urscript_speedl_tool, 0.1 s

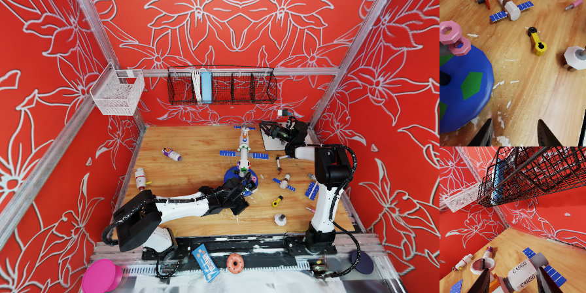R 227 633 679, -85 -8 53, 43 47 77, 50. L 117 768 323, 62 72 31, 46 -1 -89, 47. Camera 863, 0 77 64, 100 -1 0

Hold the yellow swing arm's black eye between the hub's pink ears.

speedl(in_tool([-0.011, 0.042, -0.030, -0.40, -0.09, -0.08]), a=5) # right
rq_move(120) # right
speedl(in_tool([0.026, 0.083, 0.106, -0.09, -0.05, 0.05]), a=5) # left
rq_move(126) # left
